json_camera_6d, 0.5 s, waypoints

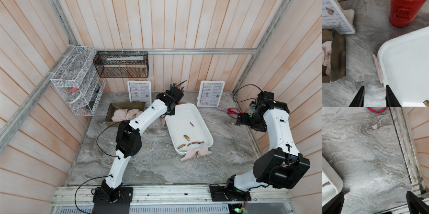R 468 105 784, 9 42 90, 94 27 -22, 94. L 24 24 904, -11 15 98, 99 13 9, 31. Camera 879, -1 -63 -78
{"right": {"position": [0.468, 0.105, 0.784], "rotation": [0.333, -0.867, 0.370, 0.938, 0.267, -0.220], "gripper": 0.094}, "left": {"position": [0.024, 0.024, 0.904], "rotation": [0.119, -0.980, 0.159, 0.987, 0.135, 0.093], "gripper": 0.031}}

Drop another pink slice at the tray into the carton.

{"right": {"position": [0.468, 0.105, 0.784], "rotation": [0.331, -0.869, 0.369, 0.939, 0.262, -0.224], "gripper": 0.094}, "left": {"position": [0.032, 0.044, 0.924], "rotation": [-0.141, -0.983, 0.116, 0.967, -0.112, 0.228], "gripper": 0.028}}
